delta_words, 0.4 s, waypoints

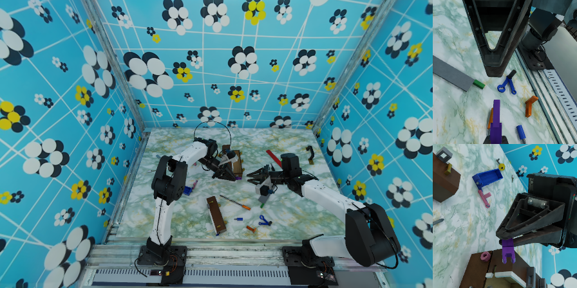R 144 708 394, -92 34 18, -20 -83 53, 22. L 73 729 405, 82 35 -46, -30 -43 -85, 7. Camera 883, -1 77 64, 100 1 0

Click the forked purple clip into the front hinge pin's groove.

R left 9 down 15 near 5 tipnear 3 ccw 1 tipleft 1 open 1 L left 1 down 14 near 3 tipnear 2 tipleft 1 close 7
